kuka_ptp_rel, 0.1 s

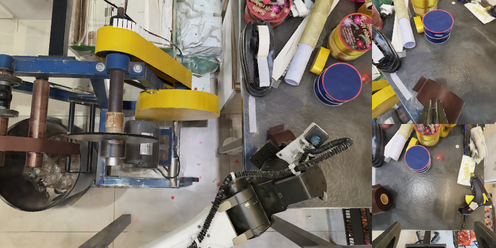R joints -12 77 98 -83 -5 -11, 278 -393 254, 48 -1 -88, 0 -100 2, 94. L joints -66 124 114 -35 -16 -16, 286 -166 132, 53 -50 -68, -68 -73 1, 7. Camera 240 62 831, 14 -1 -99, -1 -100 1

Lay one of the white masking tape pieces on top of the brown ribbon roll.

L: PTP_REL {A1 -0.01, A2 0.73, A3 0.28, A4 0.22, A5 -0.03, A6 -0.03}
L: GRIP(3.4)
